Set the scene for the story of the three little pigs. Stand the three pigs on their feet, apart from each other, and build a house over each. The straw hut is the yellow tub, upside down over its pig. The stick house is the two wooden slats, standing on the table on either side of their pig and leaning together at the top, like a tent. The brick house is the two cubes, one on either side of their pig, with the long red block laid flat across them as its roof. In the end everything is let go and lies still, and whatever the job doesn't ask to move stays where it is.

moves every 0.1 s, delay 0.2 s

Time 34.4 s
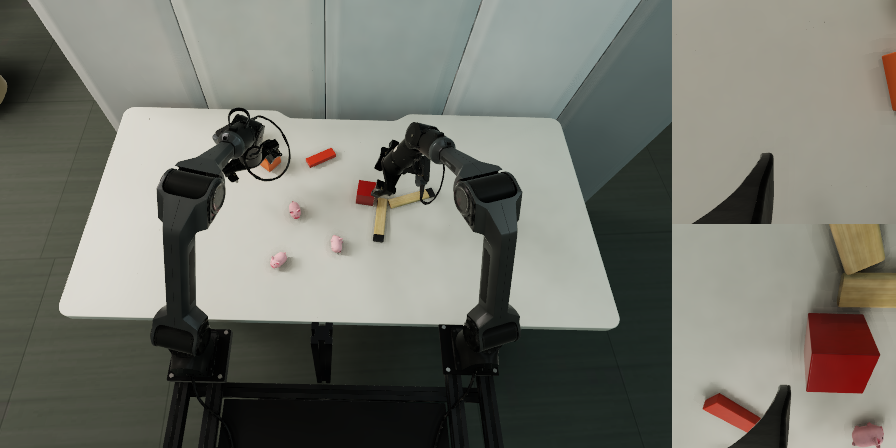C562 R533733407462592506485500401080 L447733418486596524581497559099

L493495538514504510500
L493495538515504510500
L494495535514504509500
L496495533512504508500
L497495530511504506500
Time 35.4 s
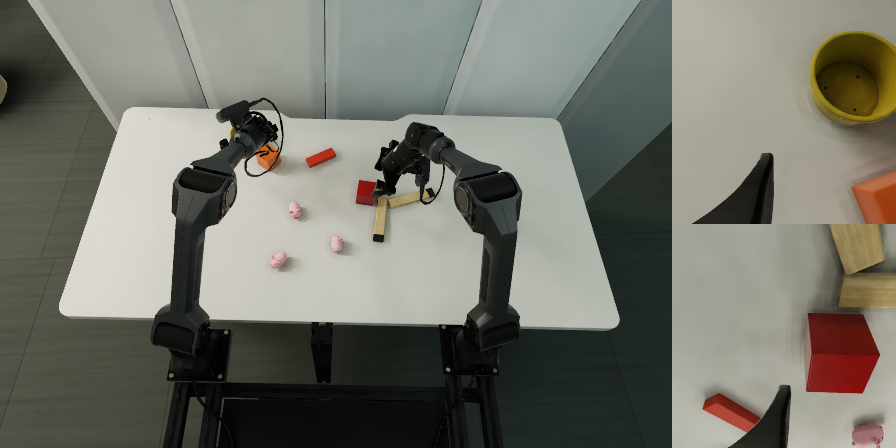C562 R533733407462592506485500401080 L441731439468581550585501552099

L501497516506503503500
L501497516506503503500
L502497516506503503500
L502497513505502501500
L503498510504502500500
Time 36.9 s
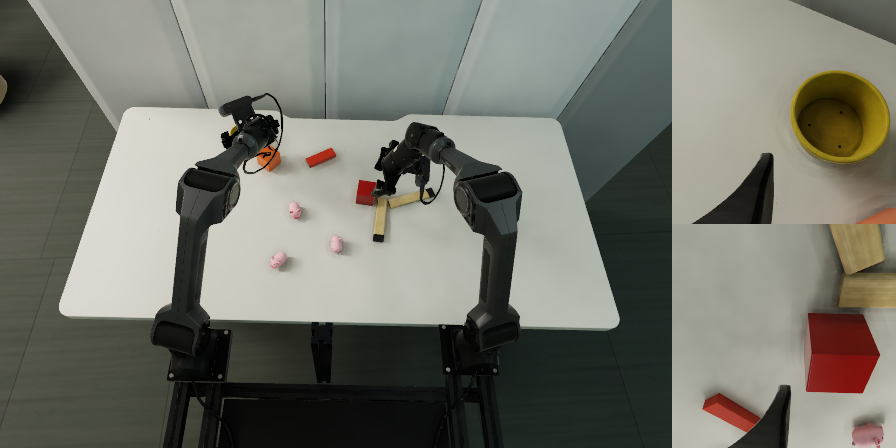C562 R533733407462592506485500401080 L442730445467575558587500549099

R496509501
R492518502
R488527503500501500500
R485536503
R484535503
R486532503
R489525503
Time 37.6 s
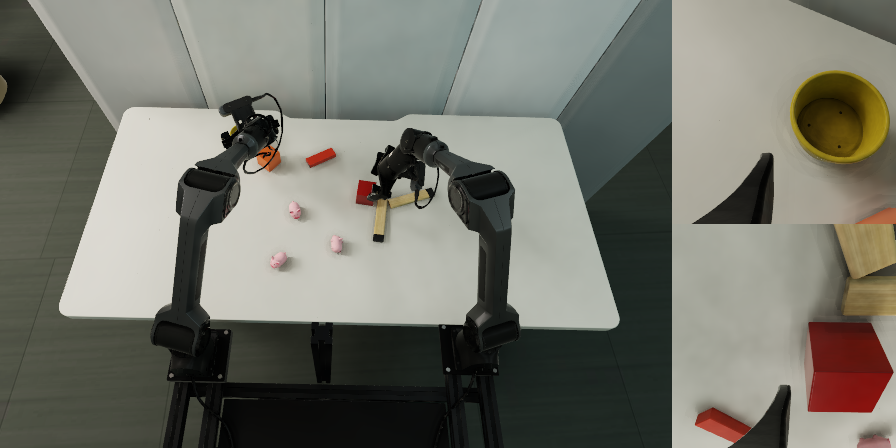C562 R530741407462593505483498401080 L442730445467575558587500549099

R491519504
R494511504501500500491
R495506504502500500491
R496503504502500500494
R496503505
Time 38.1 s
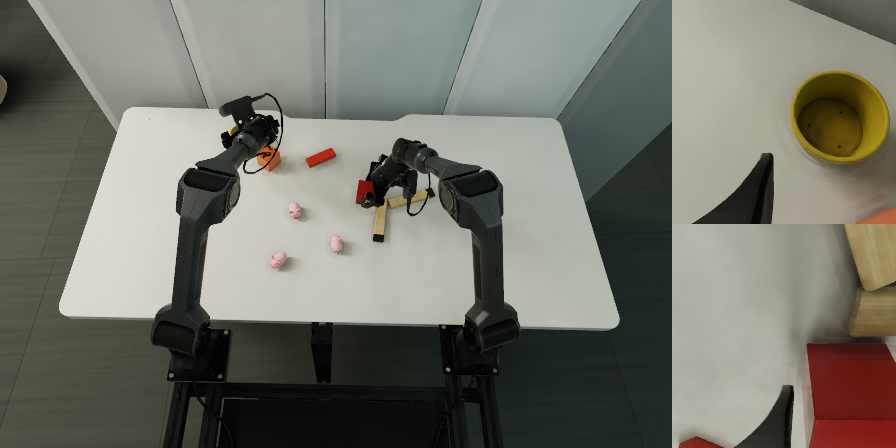C562 R528748406463593504483497401072 L442730445467575558587500549099

R497503504
R497503504
R497502503
R498501502
R499500501500500500467
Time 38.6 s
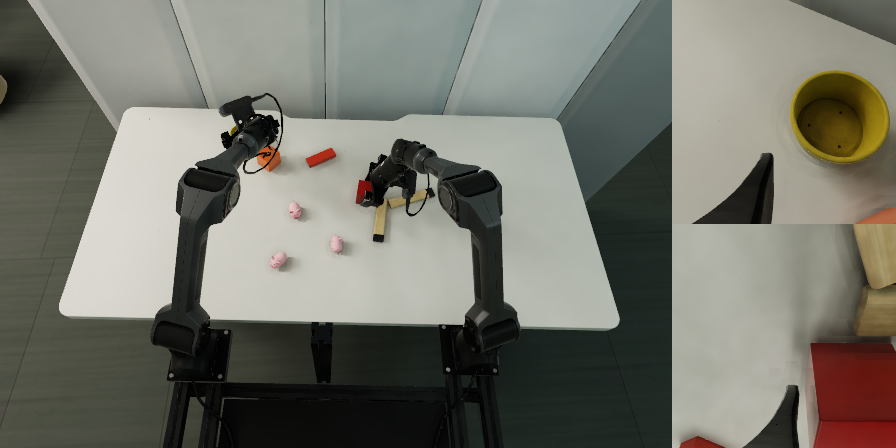C562 R527748407463593505483499401071 L442730445467575558587500549099

R500500501500500500467
R500500500500500500480
R501501500500500500489
R501500500500500500489
R501500500500500500489
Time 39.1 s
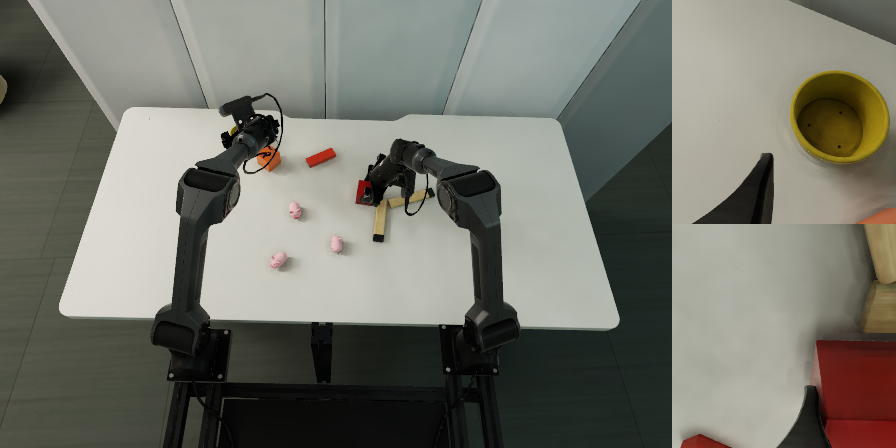C562 R526748408463593506483499401049 L442730445467575558587500549099

R501495499
R500489499
R500480499
R501470500
R500464500
R500462500
R501472500
R501483499
R501490499
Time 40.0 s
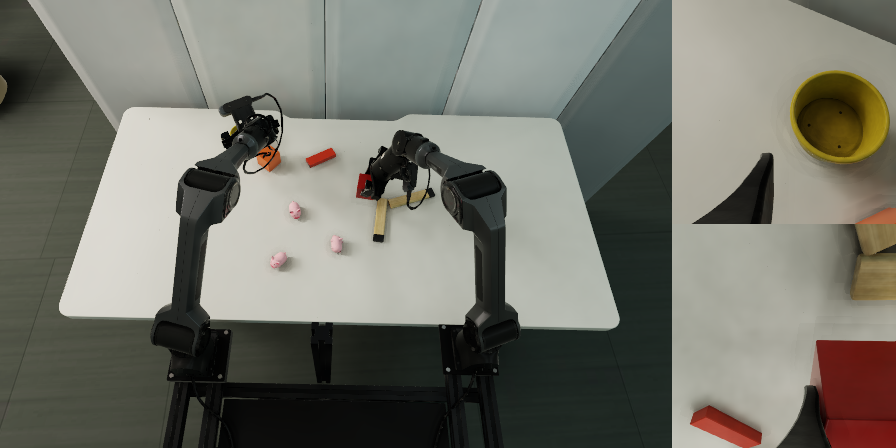C562 R526739408462592506483499401049 L442730445467575558587500549099

R500492499
R500492499
R500492500
R500494500
R500496500
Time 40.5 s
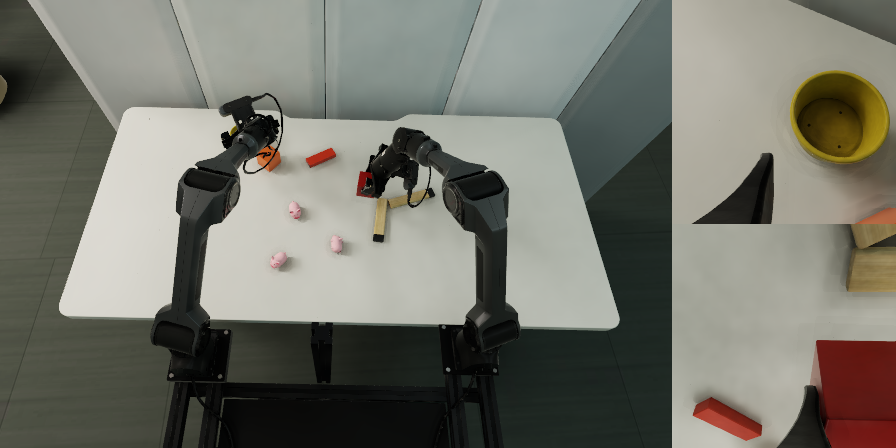C562 R526737408462592506483499401049 L442730445467575558587500549099

R500498500
hold
hold
hold
hold
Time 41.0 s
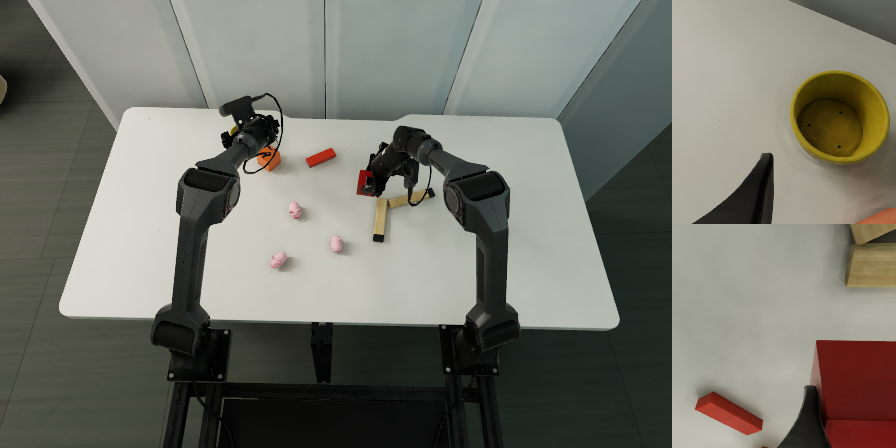C562 R526736408462592506483500401049 L442730445467575558587500549099

R490498497500497500490
R479496494500494500490
R467494491500490500490
R460494489500488500490
R466499489499489500490
R467500488499489499490
R465500488499489499490
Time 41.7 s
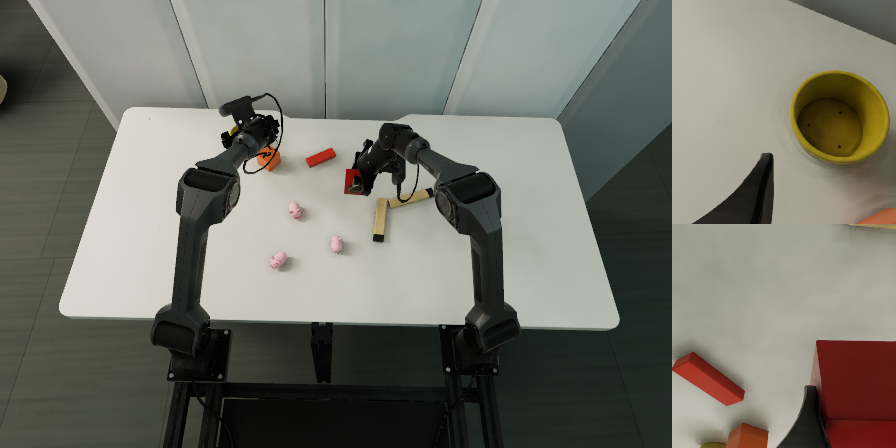C562 R514732406461592503496502400049 L442730445467575558587500549099

R463499488500488499490
R461499486500488500490
R460501485499487500490
R469503488499490499490
R475509490498491499490
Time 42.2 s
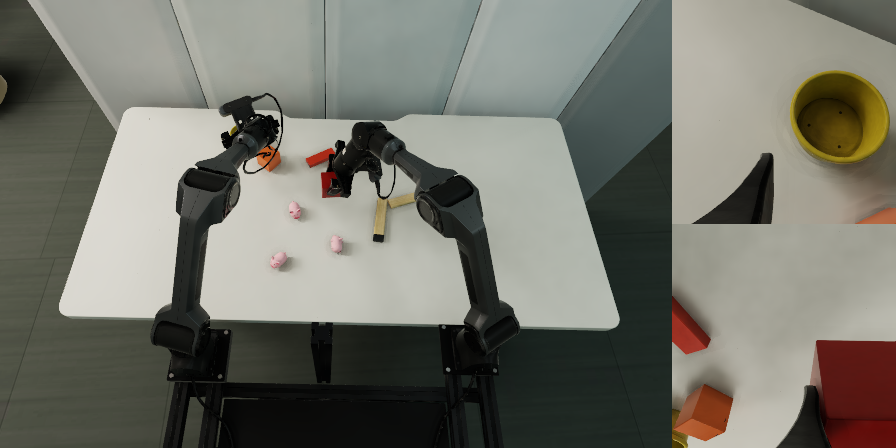C562 R498729401460592497512503401049 L442730445467575558587500549099

R478515491498492498490
R484524494498494498490
R490530495498495498490
R496532498498497499490
R499530501
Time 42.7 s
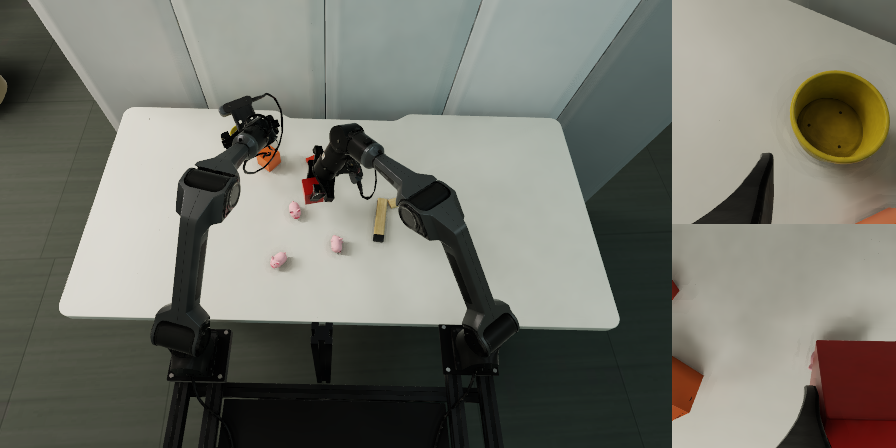C562 R489734398462592492522500402049 L442730445467575558587500549099

R499521502
R499519502
R500520501
R501520501
R501519500
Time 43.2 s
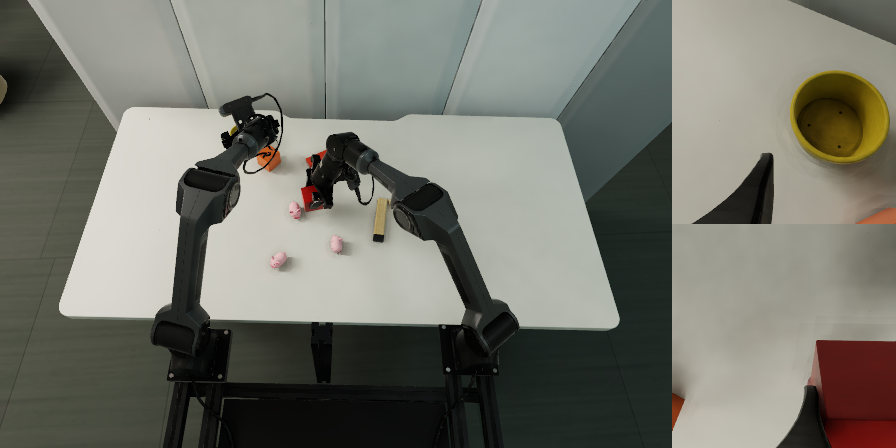C562 R489741398464593491524500403049 L442730445467575558587500549099

R501518500
R501517500
R501515501
R501515501
R501516500
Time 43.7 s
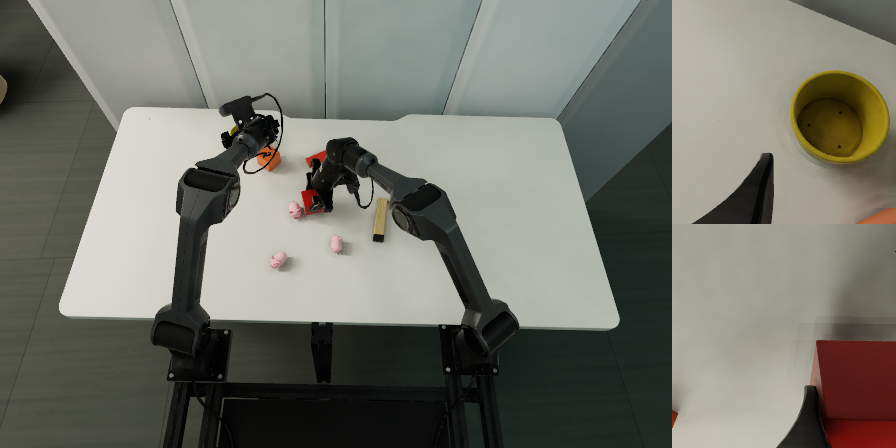C562 R489745398464593490524500403049 L442730445467575558587500549099

R501513500
R501511500
R501509500
R501509500
R501509501
